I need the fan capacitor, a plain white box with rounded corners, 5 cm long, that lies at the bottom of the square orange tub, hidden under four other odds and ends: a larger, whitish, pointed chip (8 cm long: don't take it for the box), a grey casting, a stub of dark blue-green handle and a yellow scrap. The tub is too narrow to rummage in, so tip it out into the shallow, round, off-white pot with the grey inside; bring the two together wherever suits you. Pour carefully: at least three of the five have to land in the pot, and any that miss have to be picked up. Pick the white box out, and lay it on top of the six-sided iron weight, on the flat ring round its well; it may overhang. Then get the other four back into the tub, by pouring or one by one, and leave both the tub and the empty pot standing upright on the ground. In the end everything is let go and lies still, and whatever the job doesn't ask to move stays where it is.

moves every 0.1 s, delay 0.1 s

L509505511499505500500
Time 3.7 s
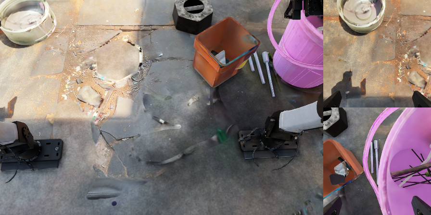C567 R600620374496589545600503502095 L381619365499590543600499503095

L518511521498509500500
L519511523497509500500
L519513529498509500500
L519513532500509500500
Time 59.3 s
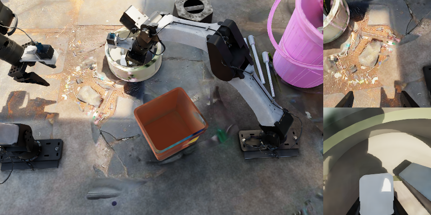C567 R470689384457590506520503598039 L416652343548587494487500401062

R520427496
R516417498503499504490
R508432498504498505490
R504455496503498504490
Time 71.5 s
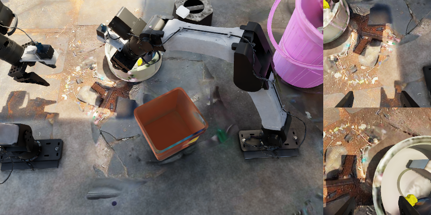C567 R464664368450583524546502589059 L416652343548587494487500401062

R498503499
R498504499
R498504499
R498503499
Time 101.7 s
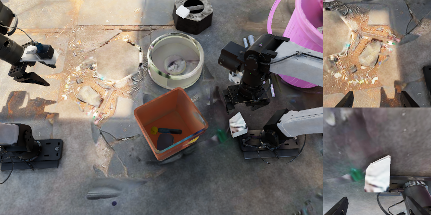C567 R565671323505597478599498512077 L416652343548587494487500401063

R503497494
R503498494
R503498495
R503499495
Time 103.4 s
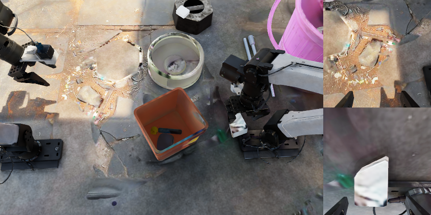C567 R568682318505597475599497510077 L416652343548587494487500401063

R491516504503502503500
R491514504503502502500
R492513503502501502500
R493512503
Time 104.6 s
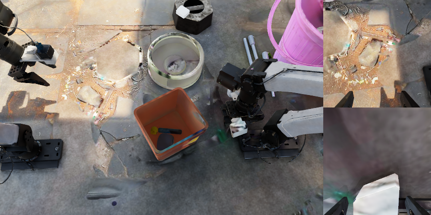C567 R567689318503597477600499509077 L416652343548587494487500401063

R497502501
R498501501
hold
hold
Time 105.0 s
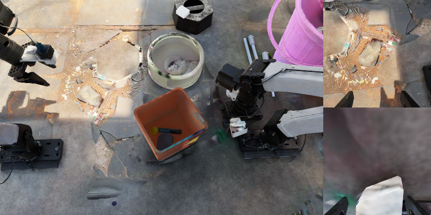C567 R566689318502597477600499508077 L416652343548587494487500401063

hold
hold
R500500500500500500460
R500500500500500500460
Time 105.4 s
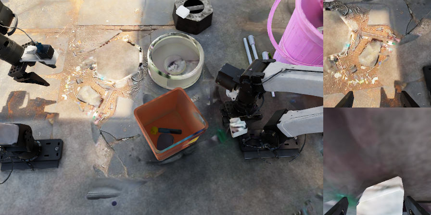C567 R566689318502597477600500508060 L416652343548587494487500401063

R500500500500500500460
R500500499500500500460
R500500499500500500460
R500500500500500500460
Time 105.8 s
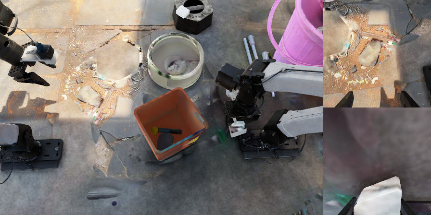C567 R566689318502597477600500508053 L416652343548587494487500401063

R499491502
R497482505
R491461514
R484443522
R487449519
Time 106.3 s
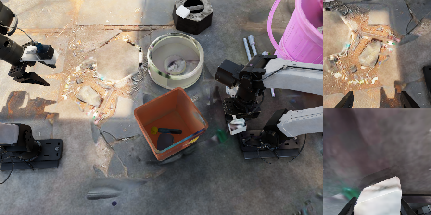C567 R560678324499598480600502508053 L416652343548587494487500401063

R497465510498499497490
R508484498496499495490
R509492496496499496490
R506493499
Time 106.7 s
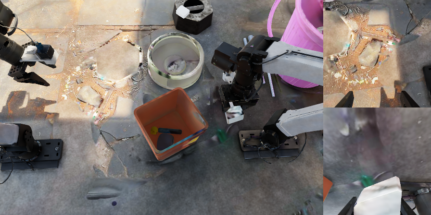C567 R560674324502597477600500508053 L416652343548587494487500401063

R503494502
R502494502
R501494503
R500495502
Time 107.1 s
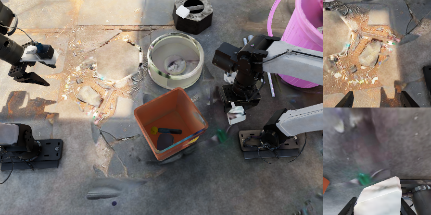C567 R561673325502597477600500508053 L416652343548587494487500401063

R500496502
hold
hold
hold
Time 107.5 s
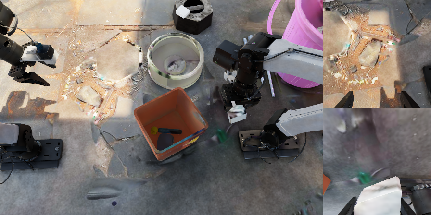C567 R561672325502597476600500509053 L416652343548587494487500401063

hold
hold
R495484503503499500490
R491468505505498501490
R478453507511494502490
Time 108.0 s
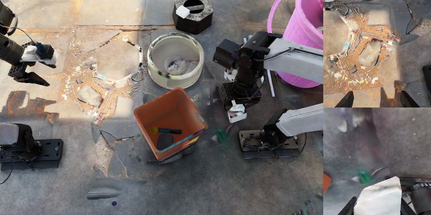C567 R558666327500598480599503510053 L416652343548587494487500401063

R471449506515491502490
R465452502518490502490
R463457502519491503490
R458461500521493504490
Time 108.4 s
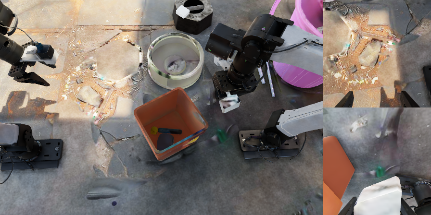C567 R544648326494600497596507527053 L416652343548587494487500401063

R453462499522494506490
R454468499521497506490
R457475501520500505490
R460480502519501505490
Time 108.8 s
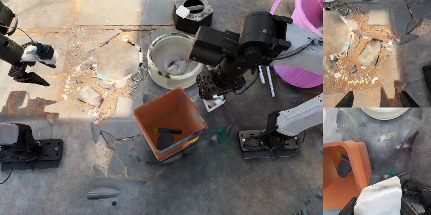C567 R531638323487598512593508537053 L416652343548587494487500401063

R470486504516502504490
R468489502516501505490
R463489500518501505490
R454489496520499506490
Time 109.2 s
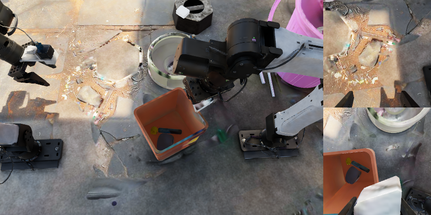C567 R522635321485596525591504541053 L416652343548587494487500401063

R464492499516500506490
R466500499516501506490
R464505498517501508490
R455508492519499508490
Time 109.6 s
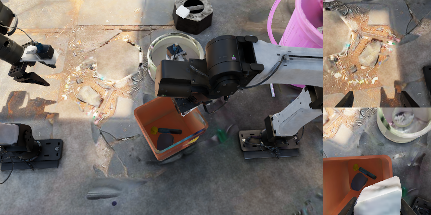C567 R513635318484592536590498544053 L416652343548587494487500401063

R462521494515499509490
R473531501511501508490
R484538506508503508490
R487524505506503509490
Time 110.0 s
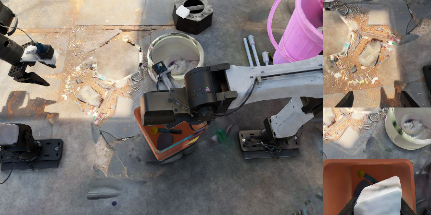C567 R507648316484588544588492547053 L416652343548587494487500401063

R485522504505503511490
R485524503504502511490
R489531503504502510490
R489524502503502509490
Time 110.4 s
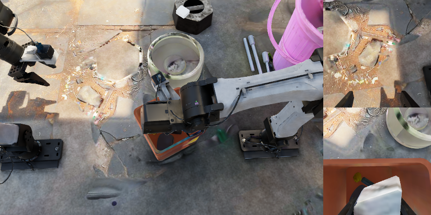C567 R507658316484588545588492547053 L416652343548587494487500401063

R487519502503502510490
R486515502503502511490
R489518502504502509490
R491516502504502508490
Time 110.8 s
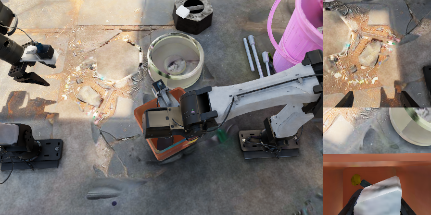C567 R506665316482588545588494547053 L416652343548587494487500401063

R490511502504502508490
R491510502504502507490
R492509503504502506490
R493510502504502505490
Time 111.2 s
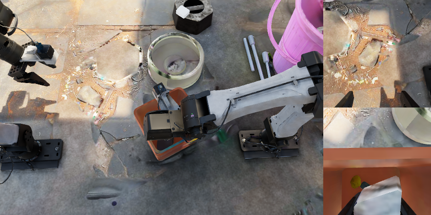C567 R505668316479587545589497546053 L416652343548587494487500401063

R494511503504502504490
R495511503504502504490
R496510503504502504490
R496508503504501504490
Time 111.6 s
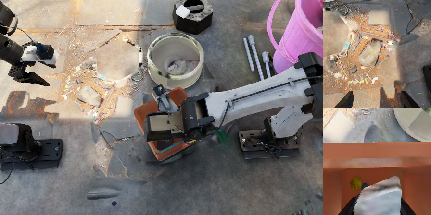C567 R505671316479587545589498546053 L416652343548587494487500401063

R495506503504501504490
R495504503504502503490
R495503503504502503490
R496503503504502503490
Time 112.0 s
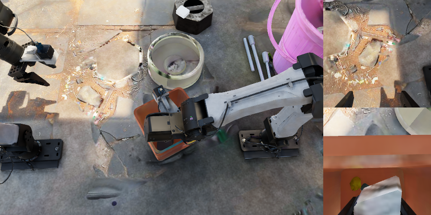C567 R505672316479587545589498546053 L416652343548587494487500401063

R496502503504502503490
R496502502503501503490
R498502501502501502490
R499502500
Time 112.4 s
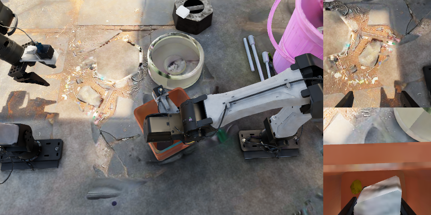C567 R504672317477585547589499545053 L416652343548587494487500401063

hold
hold
hold
hold
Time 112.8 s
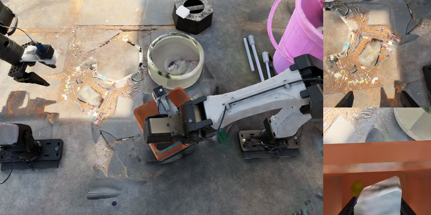C567 R504672317477585548589499545053 L416652343548587494487500401063

hold
R501500499500499499515
R501500499500499500515
R501500499500500500513
hold
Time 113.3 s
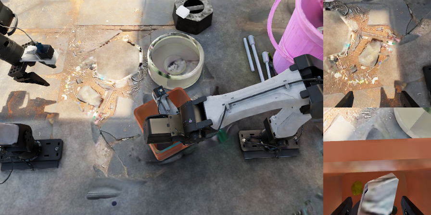C567 R504672317477585548589499545067 L416652343548587494487500401063

hold
hold
R500489500
R500478500
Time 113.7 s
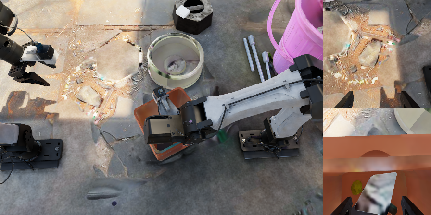C567 R504672317477585548589499545067 L416652343548587494487500401063

R500454500
R498433500
R500420500
R506417501
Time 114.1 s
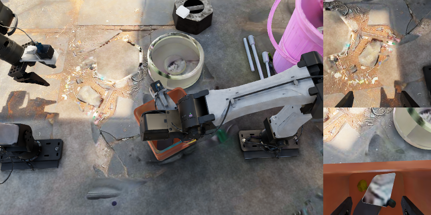C567 R501657316475584548589501545067 L416652343548587494487500401063

R513435501500500497500
R516454502500500495500
R517478502501500493500
R514491501500500494500
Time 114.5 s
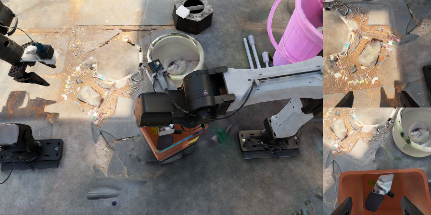C567 R502639317475584548589501545067 L416652343548587494487500401063

R509497501500500496500
R505498500
R502497500
R501497500
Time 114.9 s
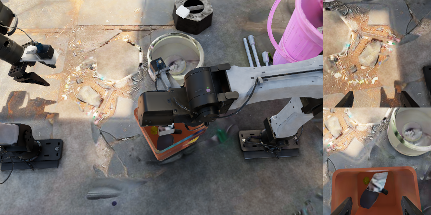C567 R503639317477585548589499545067 L416652343548587494487500401063

R501497500
R500497499
R499498499
R499498499
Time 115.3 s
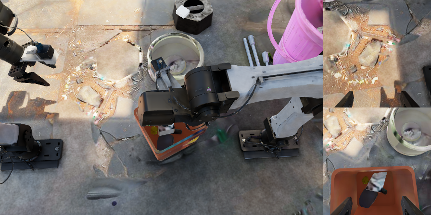C567 R504639317477585548589499545067 L416652343548587494487500401063

hold
hold
hold
hold
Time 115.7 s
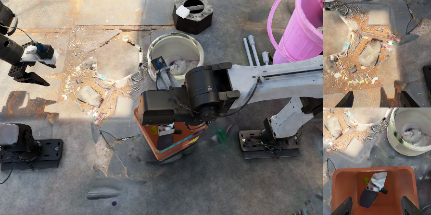C567 R504639317477585548589499545067 L416652343548587494487500401063

hold
hold
hold
hold
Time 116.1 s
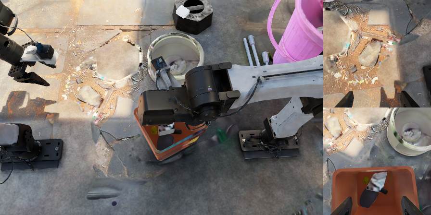C567 R504639317477585548589499545067 L416652343548587494487500401063

hold
hold
hold
hold
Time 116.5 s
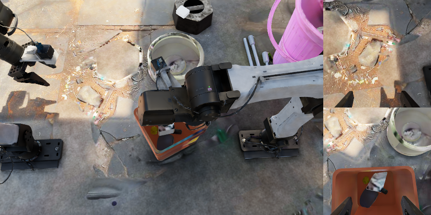C567 R504639317477585548589499545067 L416652343548587494487500401063

hold
hold
hold
hold
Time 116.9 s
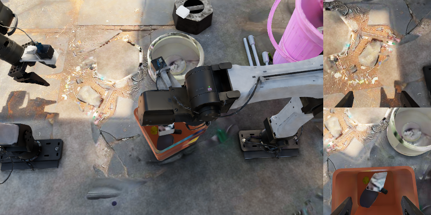C567 R504639317477585548589499545067 L416652343548587494487500401063

done
